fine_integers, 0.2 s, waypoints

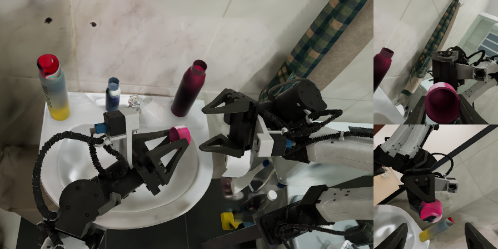R 213 -38 261, -3 100 8, 59 -5 81, 73. L 213 22 249, 30 -92 24, -79 -10 60, 39. Camera 46 194 701, 36 -38 -85, -35 -90 26
21299,-3849,26095,-5503,-17788,-19063,7269,21310,2218,24891,13476,-4081,10233,3931

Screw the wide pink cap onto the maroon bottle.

21328,-3853,26057,-5577,-17775,-19142,7324,20928,2372,26028,13166,-4363,10456,0
